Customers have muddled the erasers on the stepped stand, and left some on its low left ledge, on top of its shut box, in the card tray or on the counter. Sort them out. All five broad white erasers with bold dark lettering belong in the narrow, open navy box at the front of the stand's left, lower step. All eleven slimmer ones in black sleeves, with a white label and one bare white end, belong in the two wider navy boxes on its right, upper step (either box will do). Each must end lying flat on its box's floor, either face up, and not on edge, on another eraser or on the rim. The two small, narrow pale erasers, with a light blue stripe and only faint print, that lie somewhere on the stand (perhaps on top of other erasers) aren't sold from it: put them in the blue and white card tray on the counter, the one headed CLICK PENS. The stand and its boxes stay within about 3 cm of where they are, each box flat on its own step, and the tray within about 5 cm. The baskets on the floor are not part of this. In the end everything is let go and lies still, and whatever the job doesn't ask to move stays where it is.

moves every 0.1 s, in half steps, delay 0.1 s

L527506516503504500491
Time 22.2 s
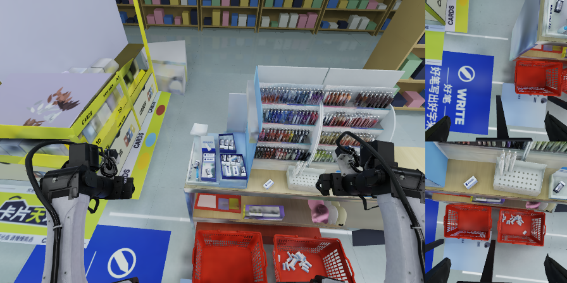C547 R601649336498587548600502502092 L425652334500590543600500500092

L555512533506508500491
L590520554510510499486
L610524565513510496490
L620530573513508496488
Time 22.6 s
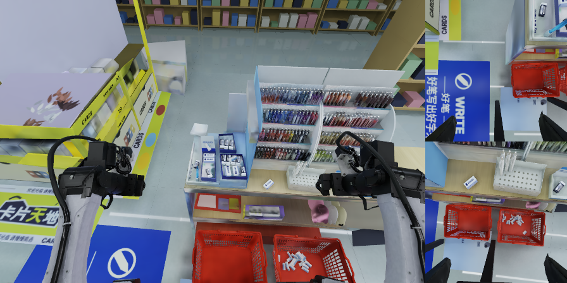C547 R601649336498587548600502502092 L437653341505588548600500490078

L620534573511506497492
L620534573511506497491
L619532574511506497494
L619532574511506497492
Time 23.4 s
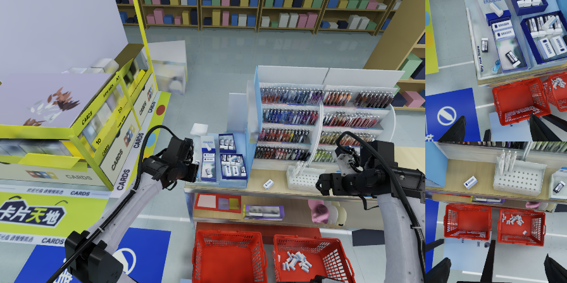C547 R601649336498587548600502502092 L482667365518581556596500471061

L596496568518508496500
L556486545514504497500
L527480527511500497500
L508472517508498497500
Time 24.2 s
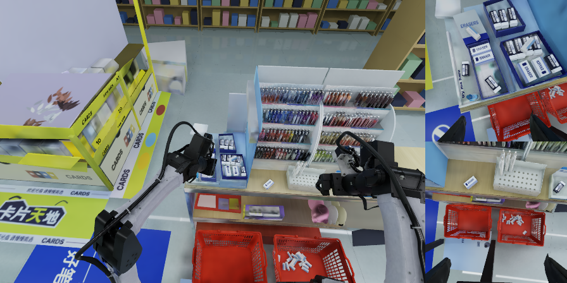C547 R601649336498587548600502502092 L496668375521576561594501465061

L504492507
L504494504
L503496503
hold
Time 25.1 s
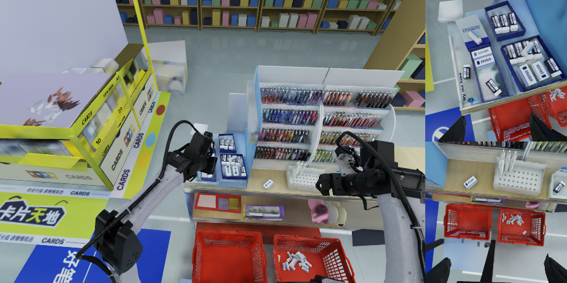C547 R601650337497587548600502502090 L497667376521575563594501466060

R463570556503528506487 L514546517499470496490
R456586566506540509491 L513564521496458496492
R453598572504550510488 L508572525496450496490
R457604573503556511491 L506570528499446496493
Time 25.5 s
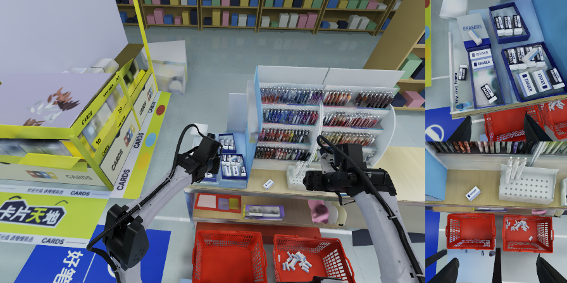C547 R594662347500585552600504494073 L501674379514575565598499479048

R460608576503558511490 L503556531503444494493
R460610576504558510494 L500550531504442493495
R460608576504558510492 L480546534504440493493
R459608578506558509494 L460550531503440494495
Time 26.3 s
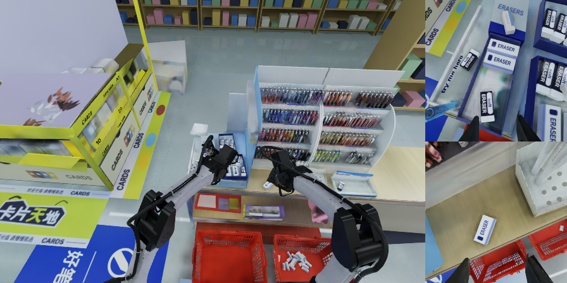C547 R576702372518586548585511449052 L501692387486575565596495527034

R483522557517538506494 L472526508499488504500
R491506542514524503500 L476528507497492506500
R497500528511514500500 L479528504494494506500
R494500525510508499500 L479532504494494506500
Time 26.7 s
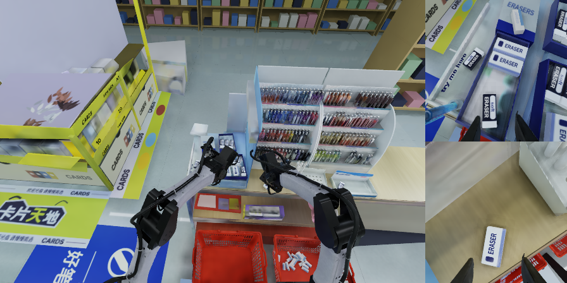C547 R574711378524586546575513436045 L500695388483575564595494532032

R494504523507506499500 L479530504494494506500
R493506521506504497500 L479526504494496506500
R493506521504504499500 L480518506497496506500
R493502521506502497500 L480512506499496504500
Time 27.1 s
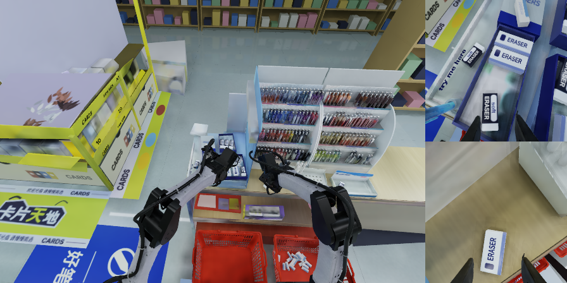C547 R574715378525586545574513434045 L500699388481576563594496533032

R491494523507502499500 L479508504499496504500
R491488523508502500500 L479508504499496504500
R493486521508502500500 L479508504499496504500
R493486521510502499500 L479508504499496504500
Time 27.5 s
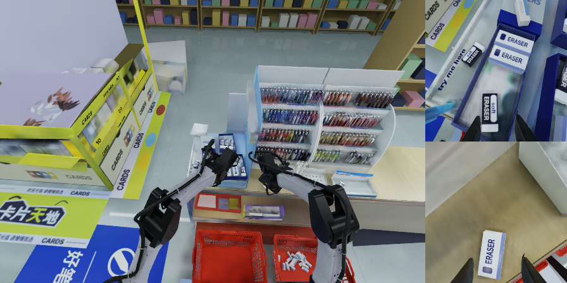C547 R574716378525586544574512434045 L500699388481576563594496533032

R491486520508502500500 L482508504
R493486518507502499500 L486508500
R493488516507502499500 L493508499
R496492510 L496510496
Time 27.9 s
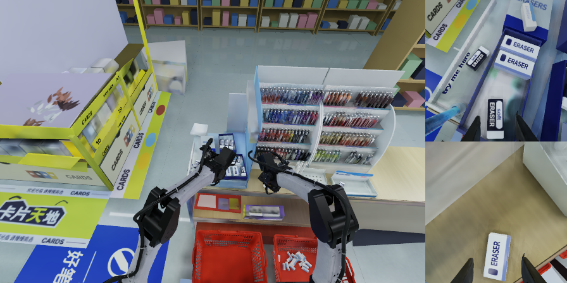C547 R574715380525585546574514434045 L498699389479575563594497535032

R499496504 L499510496
L499510496
L499508496
L499506496
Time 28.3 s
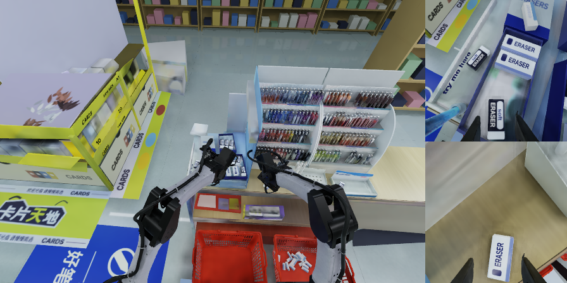C547 R573714381526584547573514433045 L497699389479575562594497535032

hold
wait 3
R497514497496498501500 L503510500497500500500
R496526493493498501500 L504522501496502501500
R496534493490498501500 L504532501494502503500
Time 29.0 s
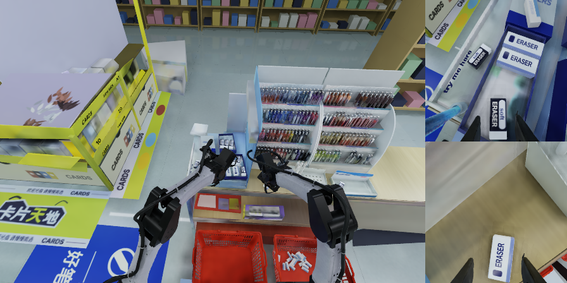C547 R573715381527584547573514433045 L497701388478576561594499535032

R496534496493498501500 L504532501494502503500
R494526497494498503500 L506522503
R494518497 L506514503
R496512496 L506504503
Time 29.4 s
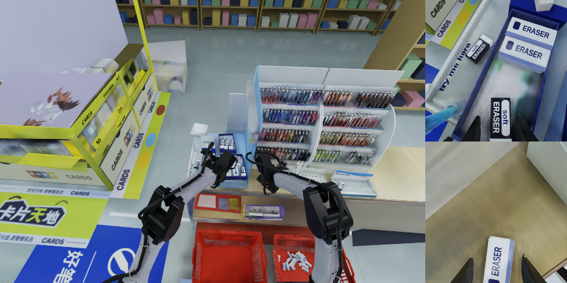C547 R573720381527586544573511433045 L497706388477577559594502535032

R496508496 L504500501
R496508496
R496508496 L504500501
R496508496 L504500501
R496506496
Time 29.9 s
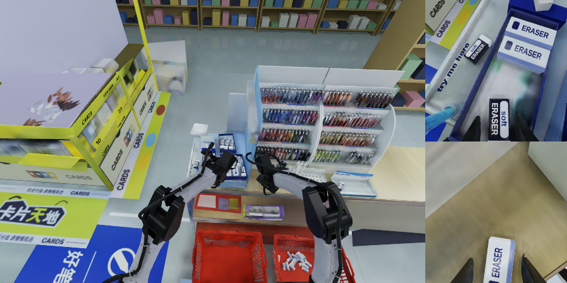C547 R573720381527586544573511433045 L497706388477577559594501535032

R499504496
R500504497
R501504496
R503502497
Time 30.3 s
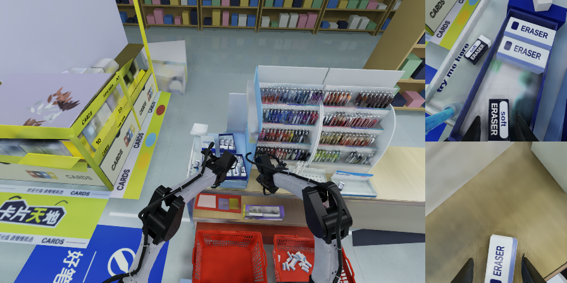C547 R572721381525586544574512433045 L497706388477577559594502534032

R503502497
R503502497
R503502497
R503502497
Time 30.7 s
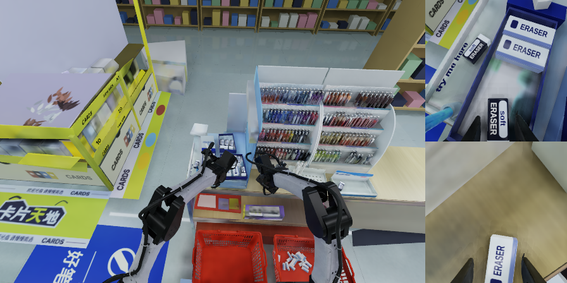C547 R572721380525586543574512433045 L498707388477577559594501534032

R503502497
R503502497
R503502497
R503502497
R503502497
R503502497
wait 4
L500498500500500500480
L500498500500500500480
R500498500500500500473 L500498500500500500489
R500496500500500500473 L500498500500500500492
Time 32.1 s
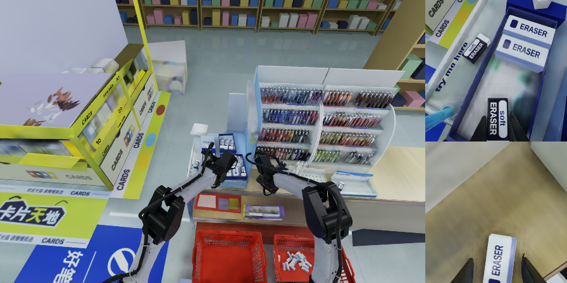C547 R572721380525587543574512433038 L498707388478577559594501534020

R500496500500500500487 L501466501504500496492
R499498501500500500491 L503436503511500492492
R499464507507500501491 L501408501514500489490
R496432513516500504491 L499382499520500486490
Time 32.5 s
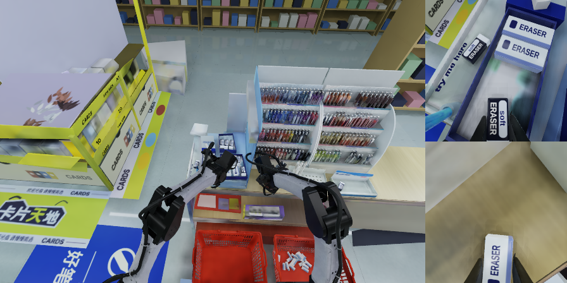C547 R572721380525587543574512433028 L498706388478577559594501534020

R496404513523500506490 L497374497520500486490
R497378514527500507490 L494384494517500489490
R500390503521500507490 L487404482513510493490
R504416493513500504490 L480414472511520497490
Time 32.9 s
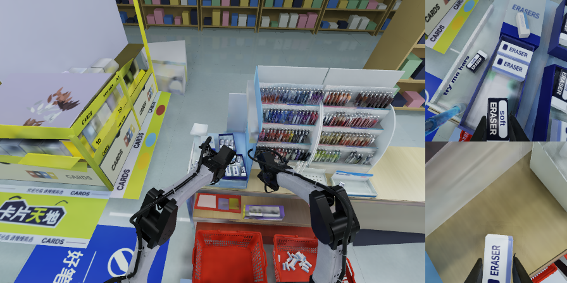C547 R572711381523584550573519435027 L498694389482574565594494533020

R475438474508492503490 L472410457511534500490
R446444460510486504490 L465406450511544503490
R410438435511476506490 L451422445510552507490
R386434419511468506490 L442440442510556510490
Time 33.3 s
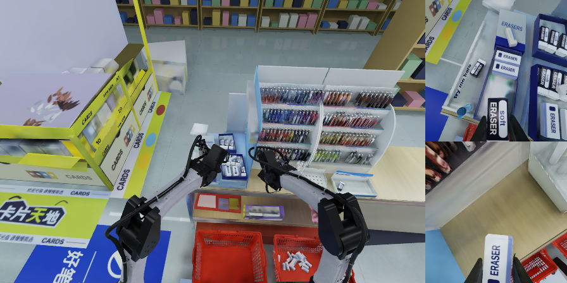C547 R568703377520582553576521439027 L495682384494569572598490518020

R376438418513468507490 L429468438507558513490
R370444423511468509490 L424486435507560513490
R367458437511472509490 L420500430507564513490
R363464450510472510490 L420502428506566511490
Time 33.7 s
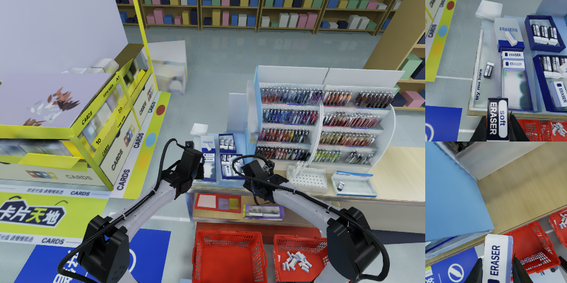C547 R546696364505580559587526457027 L481677377510565575600493493020

R360464492510472510490 L424504426507568510490
R356458533510472513490 L430502426511570509490
R360462572508470514490 L446504432511566506490
R365470583504466513490 L462502436510562504490
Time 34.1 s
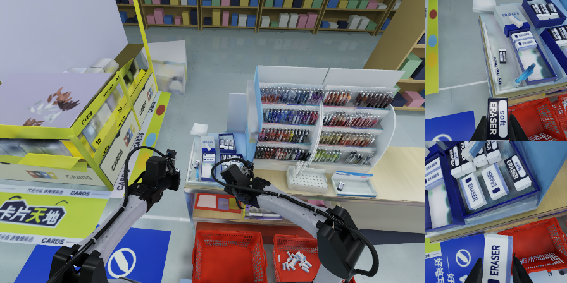C547 R524693363492578562591531472027 L463679368525565572595498469020

R371472597503462514490 L492498452507548501490
R377472603501460516490 L511496463506534500490
R395486593499460516490 L520496472504522499490
R416496586499462516490 L514498475503514497490
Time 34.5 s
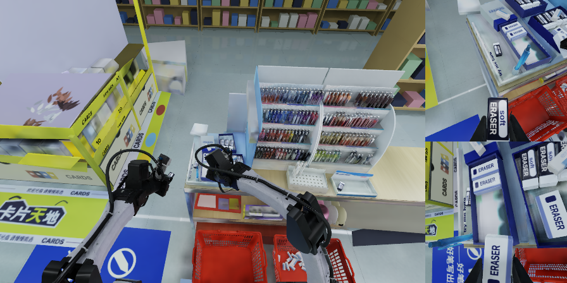C547 R503691379477577560592537487027 L459679364537563568587501452020

R446504554499472510490 L510500476501508496490
R466508525500482506490 L507500479500506497490
R480506506499488504490 L504496487
R483502506500492503490 L501498493
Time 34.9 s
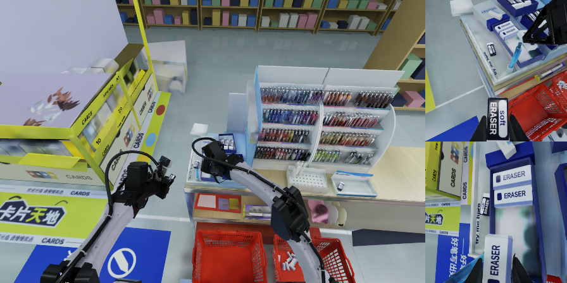C547 R496696388469577555592540496027 L460679362540562567585501448020

R484504507500494503490 L500502494
R487508507 L499504496
R487508507
R487506507500496503490
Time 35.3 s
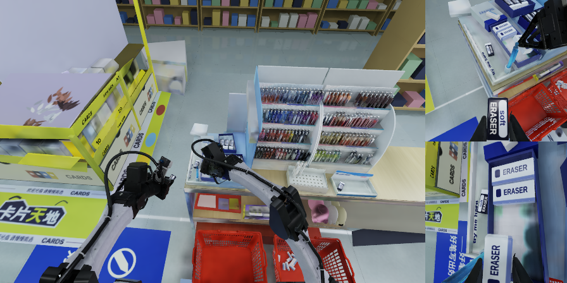C547 R496698388468578554592540497027 L460679361541562567585501447020

R490508504
R490506504
R491498506
R491492506
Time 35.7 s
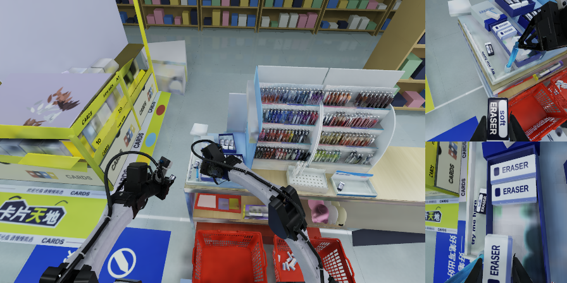C547 R495700388468579553592539497027 L460679361541563566585501447020

R491492506
R491492506
R491492506
R496492504
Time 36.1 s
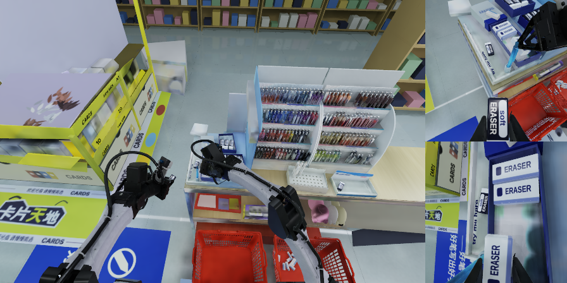C547 R495700388467578553592540498027 L460679361541563566585501447020

R497494503
hold
hold
hold
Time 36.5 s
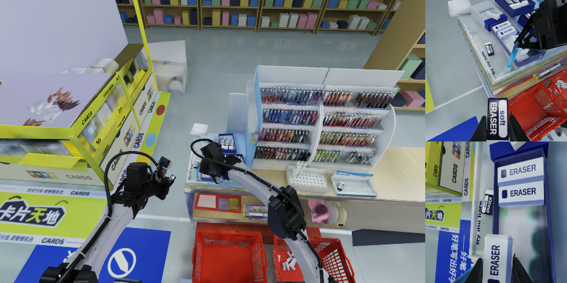C547 R494699388466578553591541499027 L460679361541563566585501447020

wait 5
R501506499500492494490
R500512494501486490490
R501516496501486490490
R499520496501490493490
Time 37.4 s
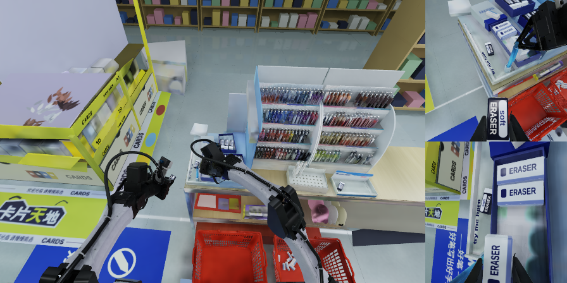C547 R494699388466579552592538502027 L460679361541563566585501447020

R500516497499494496490
R500514497
R500512497
R500506497
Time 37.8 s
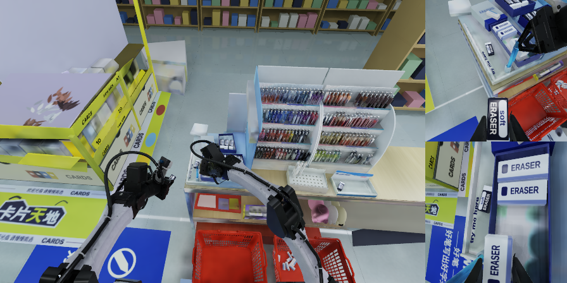C547 R494701388467579551593536504027 L460679361541563567585501447020

R500512497
R500520497497500497490
R500524497
R500526497
R500518497
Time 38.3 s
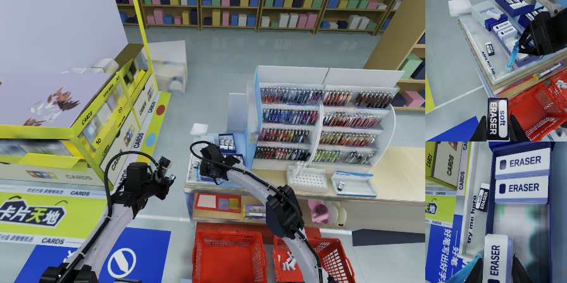C547 R494703388467580550593536504027 L460679361541563567585501447020

R500510497
R500508497
R500508497
R500508497
R500508497
R501510496
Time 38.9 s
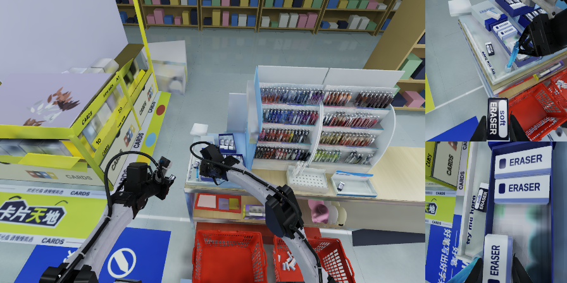C547 R494704388467580550593536504027 L460679361541563567585501447020

R501508496
R501506499
hold
hold
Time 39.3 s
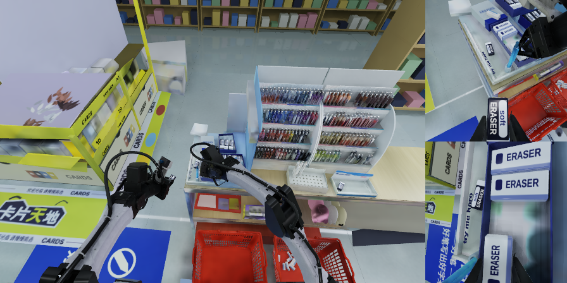C547 R494705388468581549594535504027 L460679361541563567585501447020

hold
R500500500500500500514
R500500500500500500513
R500500500500500500509
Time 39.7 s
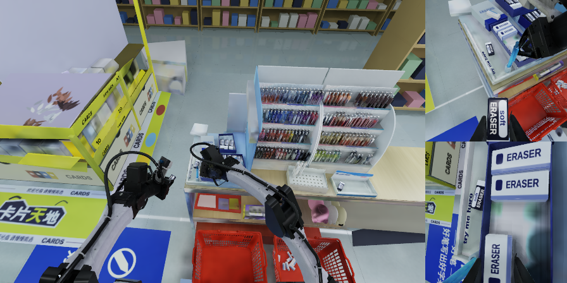C547 R494705388468581549594535504034 L460679361541563567585501447020

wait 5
R500468500504500504500
R499438501510500507500
R500410500513500510500
R501382499516500513500
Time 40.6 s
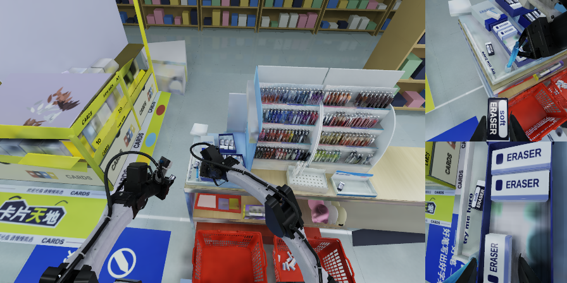C547 R494705388467580550593535504039 L460679361541563567585501447020

R503372497517500514500
R506378494516500513500
R528406494516500501500
R548432495516502490500
